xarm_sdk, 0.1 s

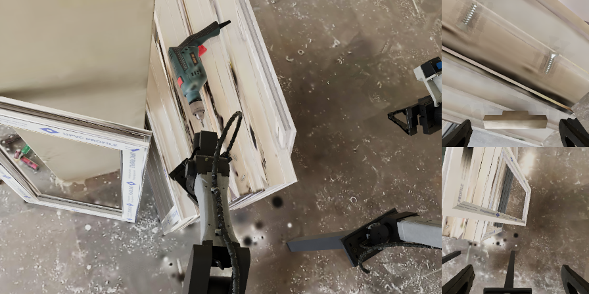R 274 -350 924, 47 1 -88, 0 -100 -1, 93. L 339 118 624, 0 0 -100, -95 -31 0, 93. Camera 242 326 1622, 16 -31 -94, -44 -87 22
right.set_servo_cartesian([274.0, -350.1, 924.5, -179.5, -28.3, -0.4])
right.set_gripper_position(850)
left.set_servo_cartesian([339.2, 117.5, 624.4, -179.8, -0.1, -71.8])
left.set_gripper_position(850)

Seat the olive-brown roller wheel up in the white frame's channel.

left.set_servo_cartesian([339.4, 117.5, 617.4, -179.7, -0.2, -71.6])
